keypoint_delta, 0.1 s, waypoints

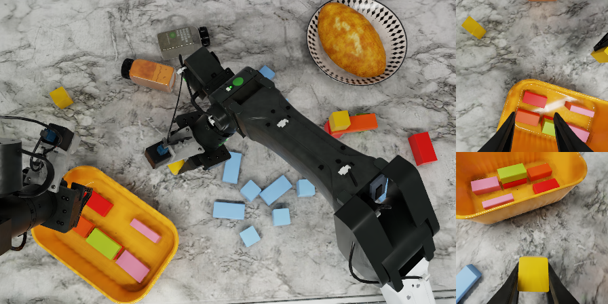R -91 685 157, -59 74 -33, -54 -5 84, 29. L -256 629 101, 16 91 38, 95 -3 -31, 49. Camera 749, 0 97 25, 100 0 0

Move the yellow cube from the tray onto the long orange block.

R560477493475510578517512535 L483495574477508501480511460
